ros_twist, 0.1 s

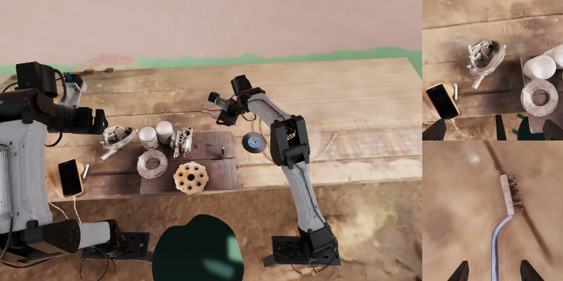R 523 -31 18, 18 53 -83, 94 -35 -2, 52. L 280 351 312, 46 -2 -89, -2 -100 1, 95. Camera -92 -4 872, 50 1 -86, 2 -100 0

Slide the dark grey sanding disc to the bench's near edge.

right_twist: {linear: {x: -0.088, y: -0.124, z: 0.127}, angular: {x: -0.22, y: 0.28, z: -0.69}}
right_gripper: {position: 0.052}
left_twist: {linear: {x: 0.000, y: 0.000, z: 0.000}, angular: {x: 0.00, y: 0.00, z: 0.00}}
left_gripper: {position: 0.095}
